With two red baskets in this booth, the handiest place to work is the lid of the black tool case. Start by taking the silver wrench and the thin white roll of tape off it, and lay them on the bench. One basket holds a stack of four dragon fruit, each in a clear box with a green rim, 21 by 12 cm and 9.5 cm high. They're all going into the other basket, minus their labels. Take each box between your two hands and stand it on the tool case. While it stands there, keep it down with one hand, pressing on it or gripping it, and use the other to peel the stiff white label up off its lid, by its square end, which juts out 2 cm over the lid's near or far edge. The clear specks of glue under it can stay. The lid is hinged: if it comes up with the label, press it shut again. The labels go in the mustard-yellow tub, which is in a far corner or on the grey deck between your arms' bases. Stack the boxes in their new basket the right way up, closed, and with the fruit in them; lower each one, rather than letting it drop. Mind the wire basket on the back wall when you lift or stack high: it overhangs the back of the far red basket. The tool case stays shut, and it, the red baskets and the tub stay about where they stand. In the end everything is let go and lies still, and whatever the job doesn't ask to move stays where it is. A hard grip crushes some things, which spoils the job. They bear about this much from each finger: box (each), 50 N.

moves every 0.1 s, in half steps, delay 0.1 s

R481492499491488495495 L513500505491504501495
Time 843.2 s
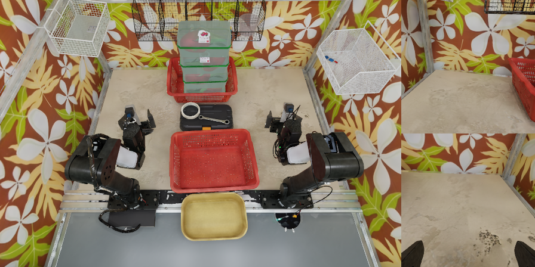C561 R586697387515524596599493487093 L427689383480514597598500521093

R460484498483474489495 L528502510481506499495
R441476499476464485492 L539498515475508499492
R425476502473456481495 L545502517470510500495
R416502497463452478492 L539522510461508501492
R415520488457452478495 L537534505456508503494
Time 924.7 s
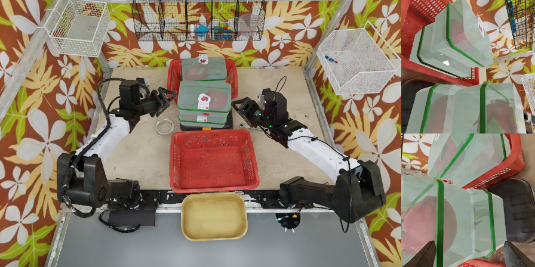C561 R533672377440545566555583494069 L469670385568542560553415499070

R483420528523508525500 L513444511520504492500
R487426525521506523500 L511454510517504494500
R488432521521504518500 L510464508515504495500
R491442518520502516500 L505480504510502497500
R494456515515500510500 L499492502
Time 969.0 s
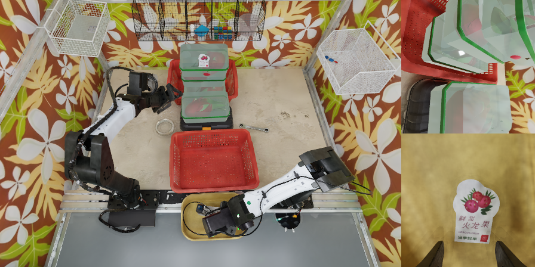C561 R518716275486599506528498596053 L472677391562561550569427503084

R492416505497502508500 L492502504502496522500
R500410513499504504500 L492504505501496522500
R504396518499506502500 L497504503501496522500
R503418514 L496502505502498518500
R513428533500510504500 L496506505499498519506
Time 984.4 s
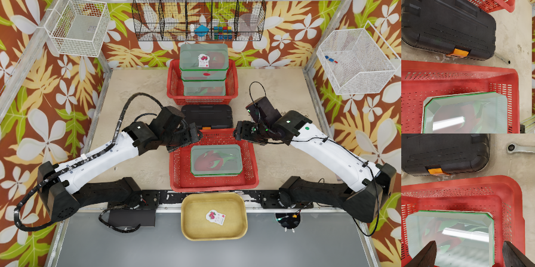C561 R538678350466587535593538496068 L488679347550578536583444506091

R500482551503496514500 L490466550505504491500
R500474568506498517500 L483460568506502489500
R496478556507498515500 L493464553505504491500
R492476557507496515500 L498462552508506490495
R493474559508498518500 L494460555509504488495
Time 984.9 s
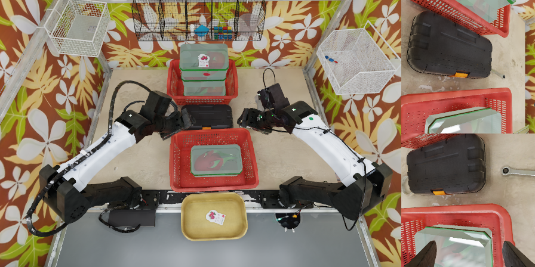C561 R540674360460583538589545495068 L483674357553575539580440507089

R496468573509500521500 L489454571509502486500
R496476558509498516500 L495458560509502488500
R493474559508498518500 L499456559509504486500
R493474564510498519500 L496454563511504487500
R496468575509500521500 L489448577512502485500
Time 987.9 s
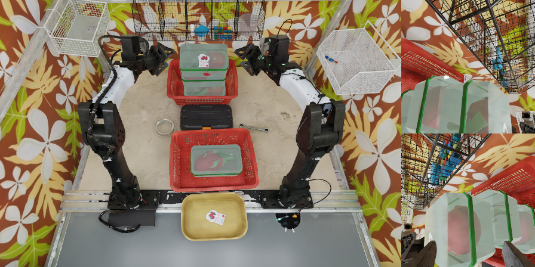C561 R536654429436537567549587498068 L465656430563540566552414502074

R472510519 L524502528507500494500
R476512519 L529508526506500496500
R478512520 L529508526506500496500
R478514520 L527510525506498496500
R479514518 L521510523
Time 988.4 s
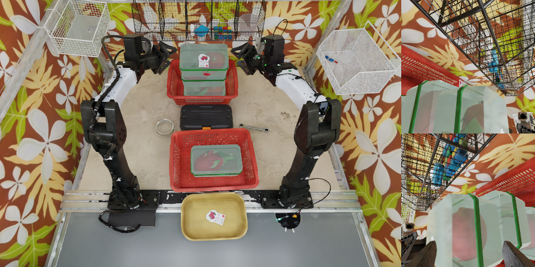C561 R532654430436536568548588499068 L468656432564537567550413500074

R482514515 L518510520
R487512512 L515514516
R489510513 L513514516
R489510513 L512516515
R490510511 L512516513
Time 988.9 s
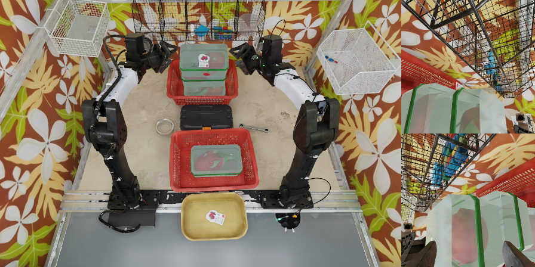C561 R531654431436535568548588499068 L468655433564535568549413499074

R490510509 L511514510
R494506504 L506506507
R497502503 L503498503
L499496502
hold
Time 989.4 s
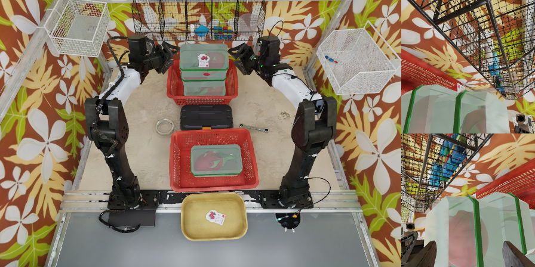C561 R530656432436535569547588499068 L470657435564535568549413499074

hold
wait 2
R484504498499500502500 L516502497
R471506498 L527504495
R465506498499498502500 L537506492
R475506499 L527506495
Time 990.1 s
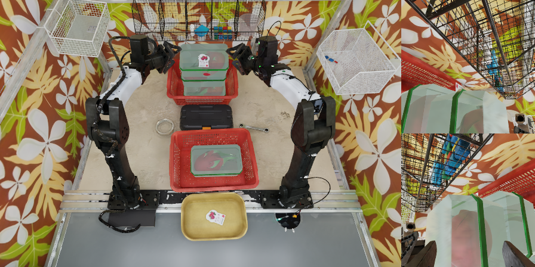C561 R526656431435535568547589499068 L473657434565535568549413498074

R484504503 L518510496
R489500502 L511508500
R489498502 L511510500
R487498501 L513510499
R489500502 L513512499
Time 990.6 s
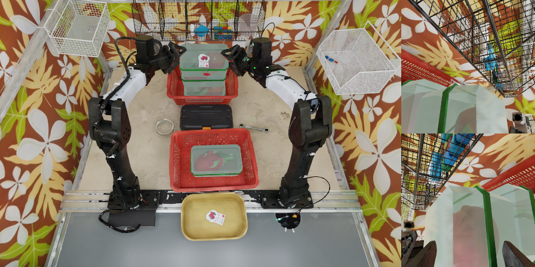C561 R523657431435535568547588499068 L477657434564534568549413498074

R493500502 L508512501
R492500499 L504512500
R492500499502498501495 L505512498496500499495
R492500499502498501495 L505512498496500499495
R492498497502498501490 L508510496498500499490
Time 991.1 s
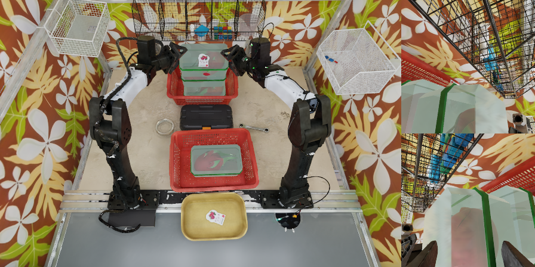C561 R523658432437535569547588498064 L477658434563535569549413499070

R491496497501496503490 L508508496498502499490
R491496495501496503490 L510506495498504499490
R490500492499494502490 L513502494499506497490
R488502491497494501490 L514500492499506497490
R487504489497494501490 L514496490499508497490
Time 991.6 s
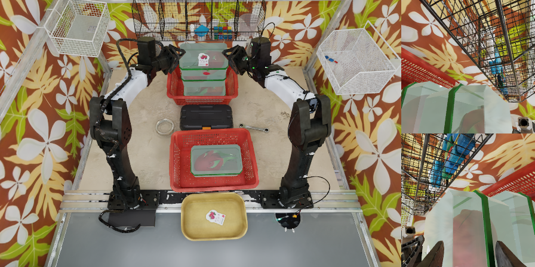C561 R524656433438533571547588499051 L476659435561536571550413501054

R487506489496494500490 L516496491501508498490
R485508488496492500490 L517498489499508497490
R485508488496492500495 L517500489499508497490
R485508488496494500495 L518502487497508497490
R485508488496494500495 L518502487497508497495
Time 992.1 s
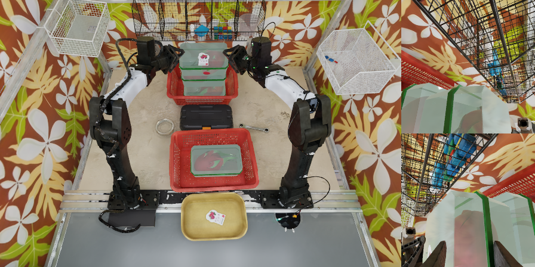C561 R524656434438533571547588499048 L475659435561535571550413500048

R487508489496494500505 L517502489496508499495
R492506488496494500500 L513498488498508499495
R498502489496494500500 L507496488498508499505
R498502489496494500500 L507496488496508499500
R496502488496494500500 L507496488496508499500
R496502488496494500500 L507496488496508499500
R496502488496494500500 L507496488498508499500
R496502488496494500500 L507496488498508499500
R498502489496494500500 L508496490498506499500
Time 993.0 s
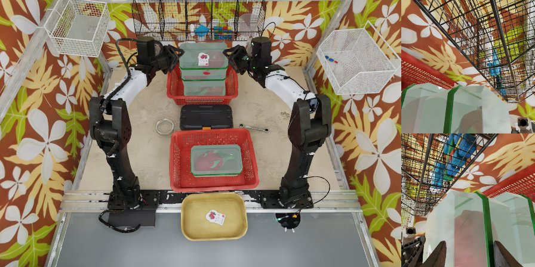C561 R524656433438533571547588500048 L475659435562535571549413500048

R496504488496494500500 L508496490
R497502490 L507496492
R497502490 L505496491
R496502492 L505496493
R496502492 L505496493
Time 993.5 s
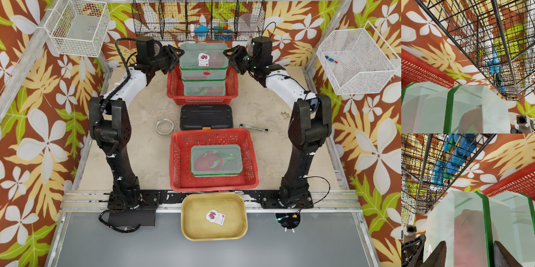C561 R524656433437533570546589500048 L475659435563535570549413500048

R496502492 L504496495
R496502494 L504496495
R495502496 L503498497
R497502497 L505498498
R497502497 L505498498
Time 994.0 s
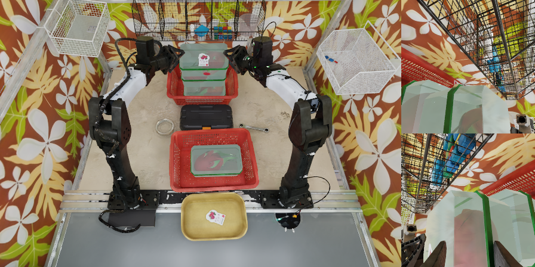C561 R524656432436534569546589499048 L476659434563536569549413500048

R497502497 L503498497
R497502497 L503498497
R496504499 L503498497
R496502499 L505498498
R496502499 L505498498
R496502499 L503498497
R496502499 L503498497
R499466497 L503460497
R499428497 L501424498
R503406475500496500500 L501400475501504498500
R505386459509494499500 L503380458509506499500
R507410436511490500500 L503404435513508499500
R508426422515488499500 L505418419515510499500
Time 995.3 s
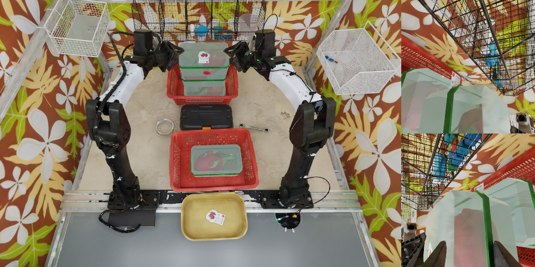C561 R525650426435543563547588489048 L476653428565544562549413510048

R508440415519488501500 L505430412520510499500
R506454443522492499500 L505446440522508499500
R504464450522492499500 L502458448522506499500
R504470450522492498500 L502462448522506499500
R505472434522490499500 L504466431522508499500
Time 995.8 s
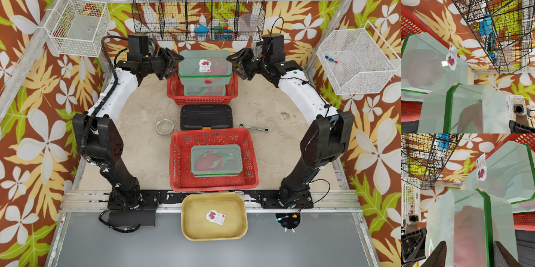C561 R526648409430545556546588487048 L477651411569546556549413512048

R505460453526492499500 L505454451526506499500
R503468456528492500500 L504460455528506500500
R503484458528492500500 L503478458528506500500
R504506450523490500500 L504498448523508500500
R502490471528492500500 L502484471528506500500
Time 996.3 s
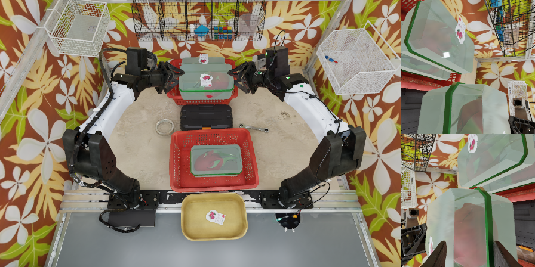C561 R527653393427548549547587485048 L478656394572549549549414514048

R500498496534494500500 L500490494534504500500
R500512511536496501500 L498506510537502499500
R500536513534498500500 L500530511534502500500
R501516520536500501500 L499510519534500500500
R502508530540502500500 L500502530539498499500
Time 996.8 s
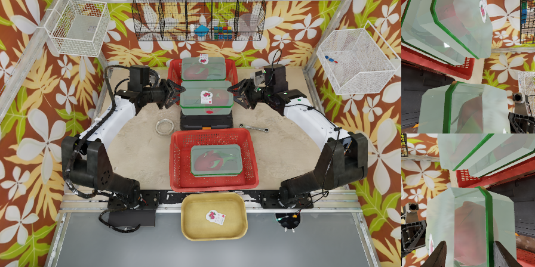C561 R527667386425550543547586483048 L479670387573551545549415517048

R501508539544502501500 L498502540543498499500
R502526541542504501500 L498520540543498499500
R502510541540504500500 L497506542541496498500
R501510543539504499500 L499508544539496498500
R502510546539504499500 L498504546539496498500
